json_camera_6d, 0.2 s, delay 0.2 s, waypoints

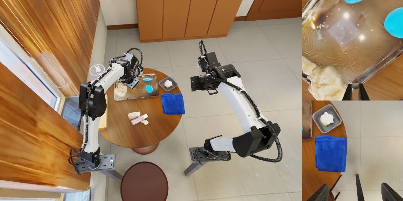R 244 -76 809, -2 7 100, 100 -7 2, 69. L -121 -93 1009, 10 33 94, 77 57 -28, 8. Camera 900, -3 -53 -85
{"right": {"position": [0.244, -0.076, 0.809], "rotation": [-0.074, -0.995, 0.070, 0.997, -0.073, 0.021], "gripper": 0.069}, "left": {"position": [-0.121, -0.093, 1.009], "rotation": [0.625, -0.754, 0.203, 0.775, 0.566, -0.282], "gripper": 0.008}}

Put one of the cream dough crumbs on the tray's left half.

{"right": {"position": [0.244, -0.076, 0.809], "rotation": [-0.075, -0.995, 0.071, 0.997, -0.073, 0.024], "gripper": 0.069}, "left": {"position": [-0.130, -0.121, 1.054], "rotation": [0.408, -0.858, 0.313, 0.913, 0.389, -0.125], "gripper": 0.003}}
